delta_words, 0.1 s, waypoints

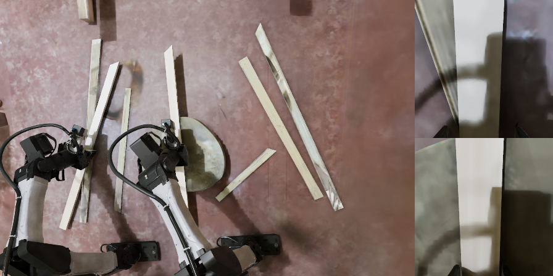R -223 828 -80, -2 98 20, 100 0 9, 31. L -580 874 -93, 6 98 18, 94 0 -34, 50. Camera 903, -14 99 -5, 99 14 0

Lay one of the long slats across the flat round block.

R right 1 down 1 tipaway 0 close 16 L away 2 tipaway 1 close 1
